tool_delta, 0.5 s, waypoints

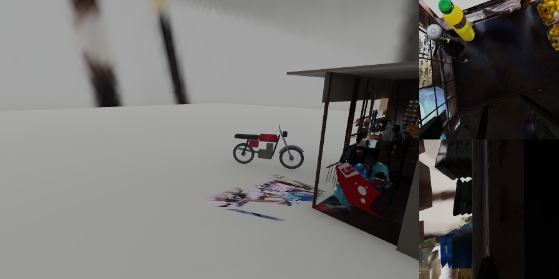R 4039 1064 4398, -21 1 98, 0 100 -1, 2. L 3377 753 4026, -16 89 43, 95 2 30, 92. Camera 1053, 0 22 97, 100 0 0

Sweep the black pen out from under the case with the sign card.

R474495488499470501498 L500500500
